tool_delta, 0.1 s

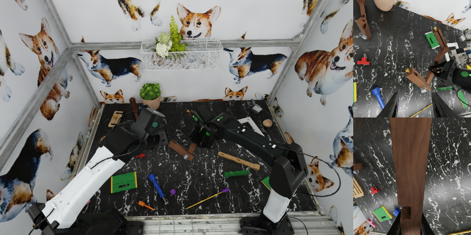R 76 731 459, -32 92 24, 81 40 -43, 22. L -69 573 396, 24 73 64, 93 -37 7, 45. Camera 891, -1 76 64, 100 1 0

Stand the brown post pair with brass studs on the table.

R509481480520505491478 L483524514491515481499
